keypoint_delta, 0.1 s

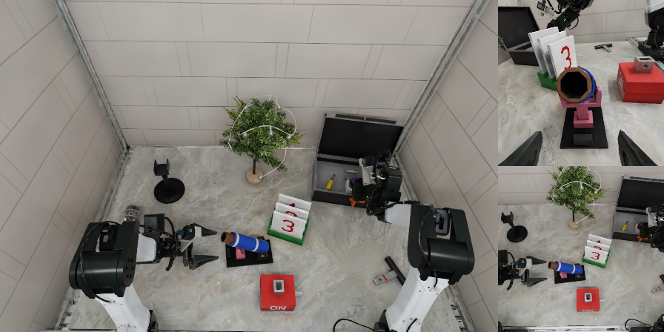R 390 826 630, -15 52 84, -99 -1 -16, 32. L -97 832 388, 98 15 14, 13 9 -99, 75. Camera 922, 1 76 65, 100 -1 0

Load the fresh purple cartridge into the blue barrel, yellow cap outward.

R499456494484500497515500502 L492480491496505514502500482
